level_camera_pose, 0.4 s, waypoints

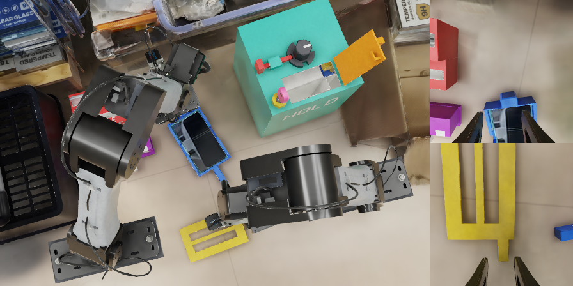R 72 1114 38, -21 97 -9, -36 1 93, 31. L -95 1079 274, -7 98 17, 91 0 40, 44. Camera 1157, 0 99 17, 100 0 0
R518778259479597491464501593031 L476770319493598517591500540044

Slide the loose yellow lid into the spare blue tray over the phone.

R518778259479597491464501593030 L478774319493599513587500549044
